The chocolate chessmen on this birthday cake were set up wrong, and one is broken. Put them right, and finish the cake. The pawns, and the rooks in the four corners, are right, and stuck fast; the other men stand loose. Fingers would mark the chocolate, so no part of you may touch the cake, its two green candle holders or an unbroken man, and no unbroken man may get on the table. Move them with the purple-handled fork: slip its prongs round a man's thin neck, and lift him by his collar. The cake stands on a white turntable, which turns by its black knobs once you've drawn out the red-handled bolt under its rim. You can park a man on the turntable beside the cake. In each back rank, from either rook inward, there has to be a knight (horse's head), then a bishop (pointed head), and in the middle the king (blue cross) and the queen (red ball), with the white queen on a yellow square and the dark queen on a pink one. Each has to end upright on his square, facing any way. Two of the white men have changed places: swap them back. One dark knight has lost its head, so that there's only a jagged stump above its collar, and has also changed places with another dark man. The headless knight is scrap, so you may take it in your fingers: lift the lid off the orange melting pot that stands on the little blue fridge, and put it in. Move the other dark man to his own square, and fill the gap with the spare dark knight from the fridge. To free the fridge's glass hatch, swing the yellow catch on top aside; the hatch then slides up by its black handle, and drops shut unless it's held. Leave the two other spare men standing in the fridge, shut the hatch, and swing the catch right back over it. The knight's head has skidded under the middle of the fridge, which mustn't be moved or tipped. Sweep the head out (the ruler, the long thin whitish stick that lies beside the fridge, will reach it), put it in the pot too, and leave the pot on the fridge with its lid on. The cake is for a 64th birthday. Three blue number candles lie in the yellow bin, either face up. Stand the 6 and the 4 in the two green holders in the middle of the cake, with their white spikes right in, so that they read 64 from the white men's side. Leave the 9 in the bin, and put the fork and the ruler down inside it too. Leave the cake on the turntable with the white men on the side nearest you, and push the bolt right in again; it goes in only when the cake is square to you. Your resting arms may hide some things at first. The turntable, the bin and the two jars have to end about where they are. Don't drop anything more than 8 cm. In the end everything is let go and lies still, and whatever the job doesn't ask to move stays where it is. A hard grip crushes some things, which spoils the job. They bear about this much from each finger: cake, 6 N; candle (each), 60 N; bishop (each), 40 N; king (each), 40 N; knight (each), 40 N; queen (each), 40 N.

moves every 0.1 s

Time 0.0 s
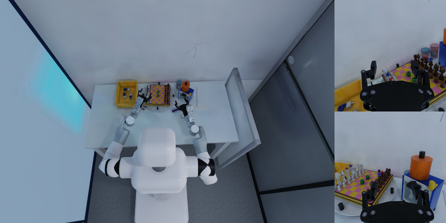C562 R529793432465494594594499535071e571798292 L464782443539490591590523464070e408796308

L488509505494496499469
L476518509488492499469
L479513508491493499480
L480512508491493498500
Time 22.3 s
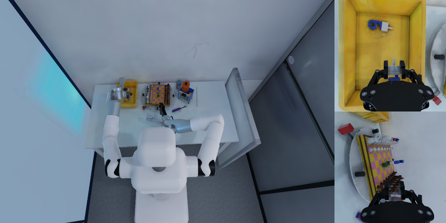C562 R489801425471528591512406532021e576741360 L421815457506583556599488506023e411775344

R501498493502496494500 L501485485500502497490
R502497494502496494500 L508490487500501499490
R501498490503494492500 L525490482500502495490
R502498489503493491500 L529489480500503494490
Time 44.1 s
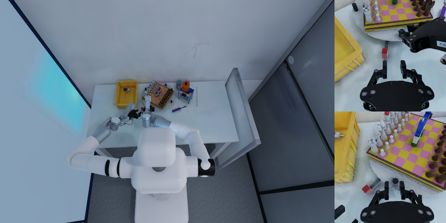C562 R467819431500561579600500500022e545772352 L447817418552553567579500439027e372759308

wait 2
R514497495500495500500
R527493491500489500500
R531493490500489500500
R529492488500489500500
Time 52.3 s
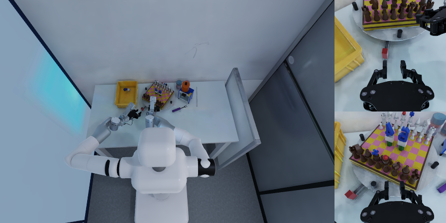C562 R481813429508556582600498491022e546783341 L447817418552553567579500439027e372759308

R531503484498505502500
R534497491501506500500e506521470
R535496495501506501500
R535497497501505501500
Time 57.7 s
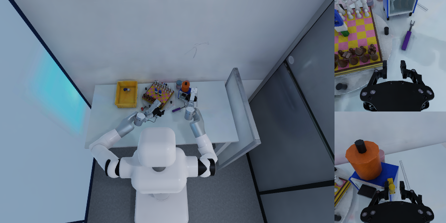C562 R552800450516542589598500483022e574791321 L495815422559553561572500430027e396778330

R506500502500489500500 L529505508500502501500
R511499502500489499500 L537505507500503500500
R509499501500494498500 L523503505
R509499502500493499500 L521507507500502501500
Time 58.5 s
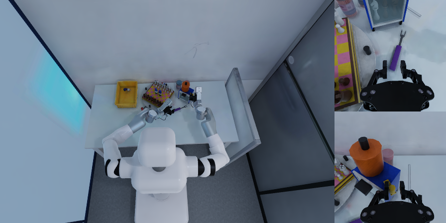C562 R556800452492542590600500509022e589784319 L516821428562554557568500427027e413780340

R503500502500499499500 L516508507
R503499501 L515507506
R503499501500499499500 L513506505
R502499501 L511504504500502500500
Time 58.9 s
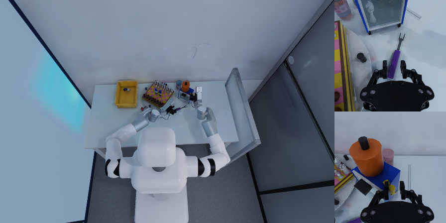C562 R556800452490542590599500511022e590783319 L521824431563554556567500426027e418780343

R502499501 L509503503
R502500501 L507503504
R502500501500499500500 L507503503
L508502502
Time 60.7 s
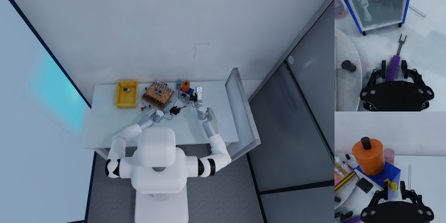C562 R556798449490542590599500512026e591783318 L527832434560554558569500428031e427782344

R494479489499499500506 L501509502500499500468
R485473504497498500500 L499505500500499500468
R486473510 L499503499499500500480
R483474515500497500500 L499502499499500500485
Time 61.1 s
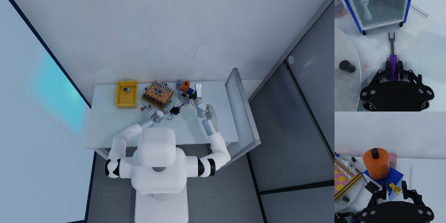C562 R552790450488546588599499514030e590782322 L527833435560554559570500428016e428782344

R479478518497497500500 L499502499499500500485
R481479516 L499502499499500500485
R480482519499498500500 L499502499
R479488520497497500500 L499502499
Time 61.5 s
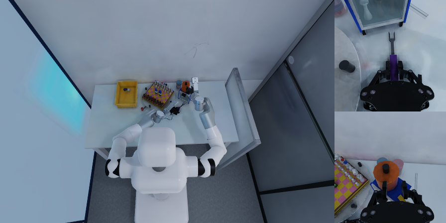C562 R545783457486549586599499516030e585779332 L527833435560554559570500428016e428782344

R479486520498497500500 L499502499
R488491511
R494496503e504493505 L498495498
R498500500e507494501 L497489497
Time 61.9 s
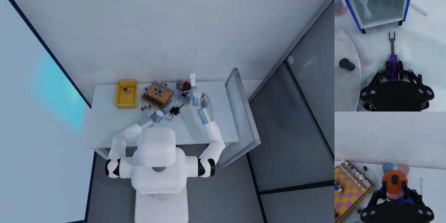C562 R541780460484550585598500519030e583776338 L526833434560555558570499428016e427782344

L498485499
L500487501
L500488501
L499488501
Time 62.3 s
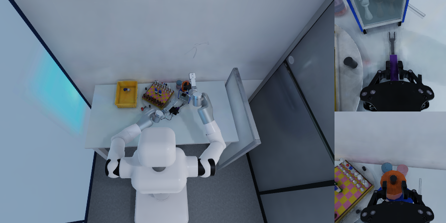C562 R541780461485550585598499518030e584775338 L525830433560555557570499428016e425782343

Re506495500 L500487502
Re507494501 L500487502
R502499500 L500486502
L500486502
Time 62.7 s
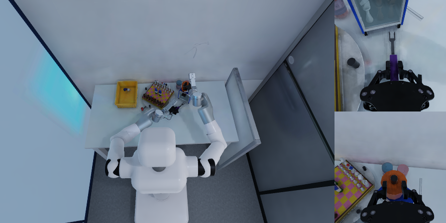C562 R541780460484550585598499518030e585774338 L525827432560555557570499428016e424781343

L500490502
L501493503
L501495503
L501494502
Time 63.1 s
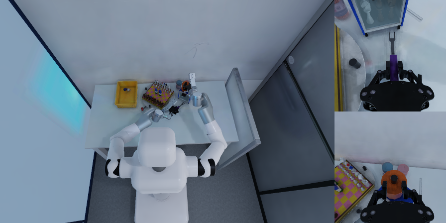C562 R541780460484550585598499518030e585774338 L525826432560555558570499428016e424781343

L501494502
L501495503
L501496502
L501497501
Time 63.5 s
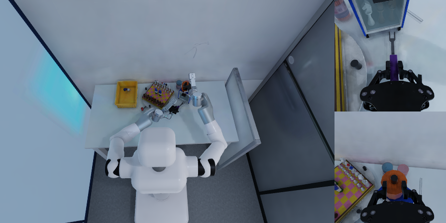C562 R541780460484550585598499519030e585773338 L525826433560555558570499428016e423781343

hold
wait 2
R499505507 L490496491501498500504
R498510513 L478494481501497500500
R498513513 L474498477499497500500
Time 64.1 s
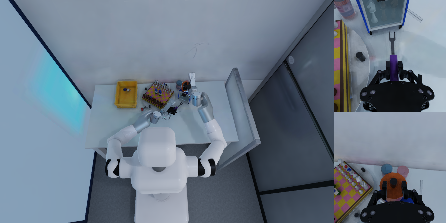C562 R541782464484550585598499518030e585773340 L520823429558554561572500431016e418783340

R497511511 L474498476
R498508510 L475496475500498500500
R497507509 L475497477500497501500
R498504505500500501494 L476497476499497500500
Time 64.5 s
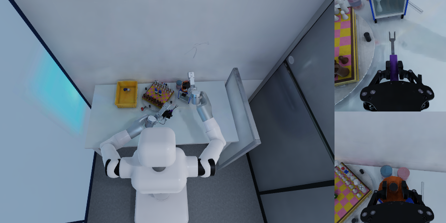C562 R540785467484550585598499518029e583772342 L510820420556553563575500434016e407784332

R498502501500500501494 L473496476499497500500
R499502500499500500488 L474497477499497500500
R499502500499500500488 L474496478500497500500
R499501500500500500488 L471496479500497500500
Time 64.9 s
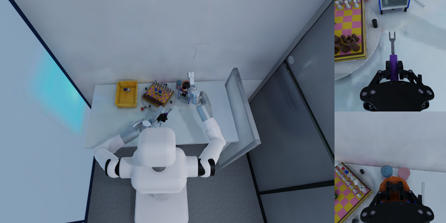C562 R540785467484550585598499518016e583772342 L499818411553553566578500437016e397784323

R499501500500500500491 L472497481499497500500
R499502500500500500491 L470496487499497500500
R499502500500500500495 L467494491500496500500
R500502500499500500495 L468495494500496500500e481492479
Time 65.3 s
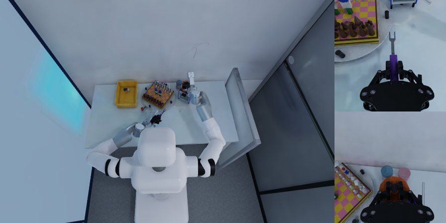C562 R540785467484550585598499518016e583772342 L487815406550553569581500441016e388780316

R500498500499500500495 L470496503500497500500e486492485
R500495500500500500504 L469496512500497500500
R500493500 L471496516500496501500
R508487499 L473498518499496501500
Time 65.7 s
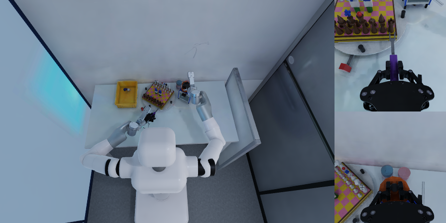C562 R540785467484551585598500519016e583771342 L475813411546553571584500445016e384777312

R516482499 L473497522
R520480500 L472496523500497500500
R526490498 L483498513
R533498497 L496501503
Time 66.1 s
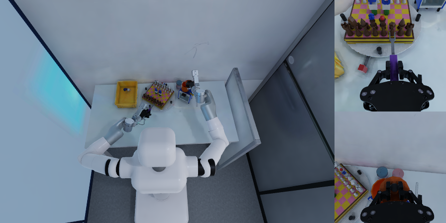C562 R548780466483550585598500519016e588769340 L467811417544553573586500448016e382774313

R539504496 L500502499
R538508495 L500502499
R538512495
R538514496
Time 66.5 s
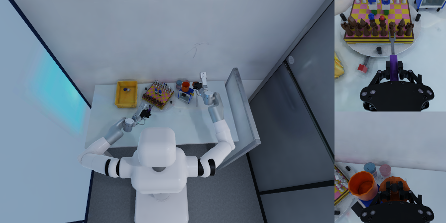C562 R562783465483550585598500519016e595767335 L467811417544553573586500448016e382774313

R535519496
R531524496
R528528495
R524531496
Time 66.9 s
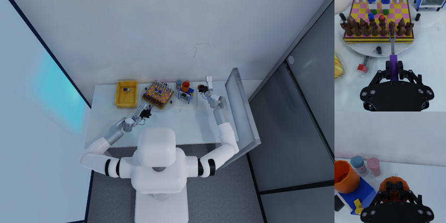C562 R573792464484549586598500519016e599767330 L467812417544553572585500448016e382774313

R521534497
R518536496
R516536497
R514537497
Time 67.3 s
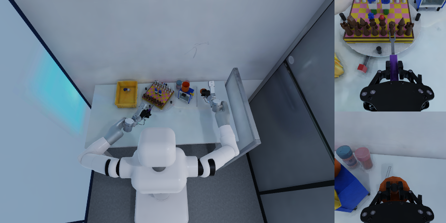C562 R580806463484549586598499518016e600769328 L467812417544553572585500448016e382774313

R511537497
R510538497
R510535498
R509531498
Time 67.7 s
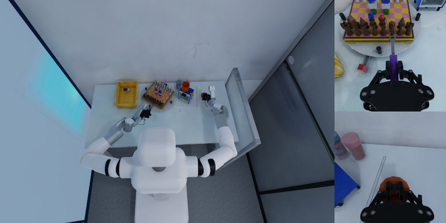C562 R584820463484549585598499518016e598771328 L467812417544553572585500448016e382774313

R506523498
R504519499
R502516499
R501513499
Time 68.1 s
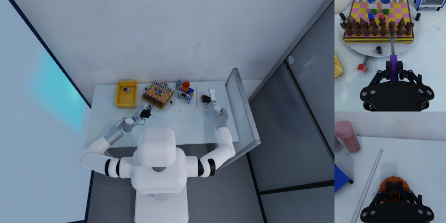C562 R586827462484550585598499518016e596772329 L467812417544553572585500448016e382774313

R501510500
R501509500
R501507500
R500506501
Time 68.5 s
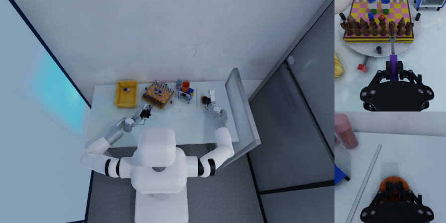C562 R587831462485550585598500518016e594773330 L467812417544553572585500448016e382774313

R500503501
R499502501
R500502501
R499502501
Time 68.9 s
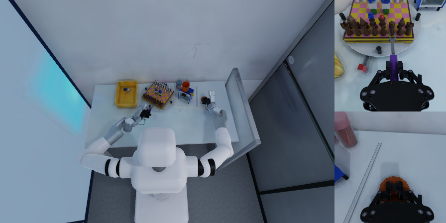C562 R587832462484550585598500518016e594774330 L467812417544553572585500448016e382774313

hold
hold
hold
R499500500500500500514
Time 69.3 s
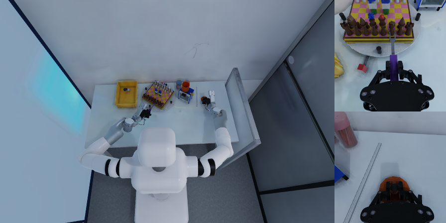C562 R587832462484550585598500518017e593774330 L467812417544553572585500448016e382774313

R499500500500500500513
R500500500500500500509
hold
R501496496
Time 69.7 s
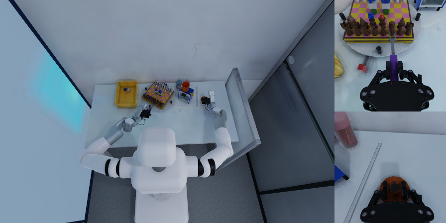C562 R586832462484550585598500518028e594774330 L467812417544553572585500448016e382774313

R502493492
R504492491
R504493492
R502494493
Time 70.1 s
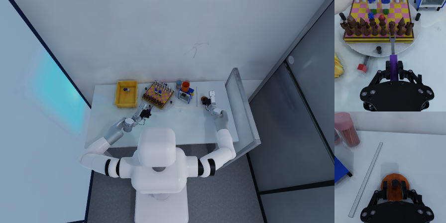C562 R587830459484550585598500518028e597773326 L467812417544553572585500448016e382774313

R503494494
R503495494
R503495494
R503496495
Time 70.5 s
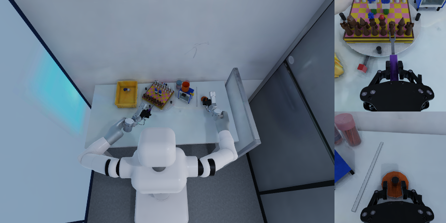C562 R587828457484550585598500518028e599773324 L467812417544553572585500448016e382774313

R502497498
R502498500
R502498500
R502498500
R502498500
hold
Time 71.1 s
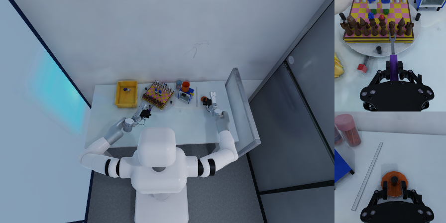C562 R587828456484550585598500518028e599773323 L467812417544553572585500448016e382774313

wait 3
L504500507
L509500515
L511498517
L510498515
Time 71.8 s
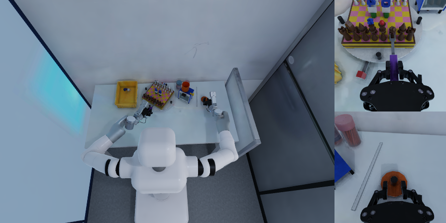C562 R588828456484550585598500518028e599773323 L470812422544553572586499448016e385776316

L507499510
L505498506
L502495503
L501491502
